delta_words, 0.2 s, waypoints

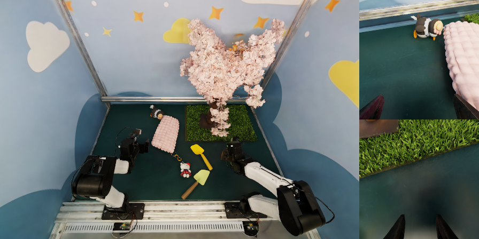R 306 826 427, 8 75 65, 96 11 -24, 43. L -232 805 506, 14 41 90, 98 6 -17, 93. Camera 875, 1 77 64, 100 -2 0

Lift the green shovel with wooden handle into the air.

R left 25 down 7 near 54 tipnear 12 cw 10 tipleft 3 close 1
